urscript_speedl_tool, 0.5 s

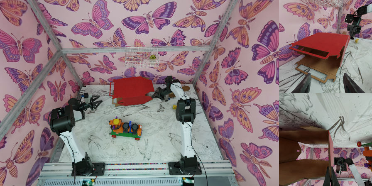R 103 792 605, -77 64 3, -3 1 -100, 2. L -325 757 563, 85 0 53, 53 -1 -85, 55. Camera 906, -1 77 63, 100 1 0

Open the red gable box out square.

speedl(in_tool([0.000, 0.000, 0.001, 0.00, 0.00, 0.01]), a=5) # right
rq_move(255) # right
speedl(in_tool([-0.053, -0.037, 0.063, -0.10, 0.00, -0.03]), a=5) # left
rq_move(162) # left
